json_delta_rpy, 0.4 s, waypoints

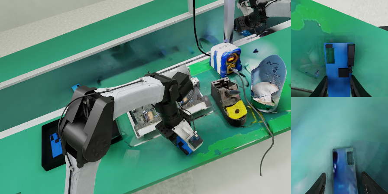R 679 -477 4, 71 4 -70, -4 -99 -9, 61. L 209 44 26, -11 -5 -99, -33 94 -1, 38. Camera -216 128 710, 70 -4 -72, -28 -93 -23

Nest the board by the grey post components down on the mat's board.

{"right": {"position": {"x": -3.8, "y": -0.9, "z": -5.6}, "rotation": {"roll": 0.0, "pitch": 0.7, "yaw": 0.9}, "grip": 0.64}, "left": {"position": {"x": -1.0, "y": 1.7, "z": -7.9}, "rotation": {"roll": 0.5, "pitch": -0.1, "yaw": 0.2}, "grip": 0.29}}
